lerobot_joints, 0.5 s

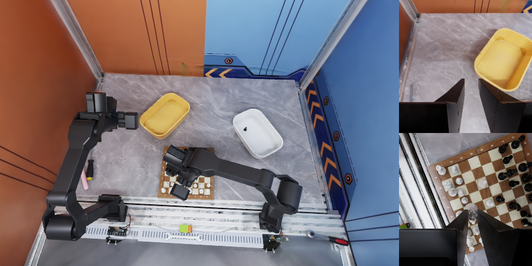R joints 69 98 80 -57 0 -1, 132 36 125, 8 24 -97, 94 -35 -1, 9. L joints 0 68 67 -47 0 0, 327 304 235, 67 0 -75, 0 -100 0, 17. Camera -105 -19 940, 47 1 -88, 5 -100 1
{"right_j1.pos": 68.9, "right_j2.pos": 98.0, "right_j3.pos": 79.6, "right_j4.pos": -57.1, "right_j5.pos": -0.3, "right_j6.pos": -0.9, "right_grip.pos": 10, "left_j1.pos": -0.5, "left_j2.pos": 68.1, "left_j3.pos": 66.7, "left_j4.pos": -46.9, "left_j5.pos": -0.2, "left_j6.pos": -0.3, "left_grip.pos": 20}

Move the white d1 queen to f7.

{"right_j1.pos": 50.2, "right_j2.pos": 104.0, "right_j3.pos": 84.9, "right_j4.pos": -56.1, "right_j5.pos": -0.8, "right_j6.pos": -4.0, "right_grip.pos": 5, "left_j1.pos": -0.5, "left_j2.pos": 68.1, "left_j3.pos": 66.7, "left_j4.pos": -46.9, "left_j5.pos": -0.2, "left_j6.pos": -0.3, "left_grip.pos": 20}
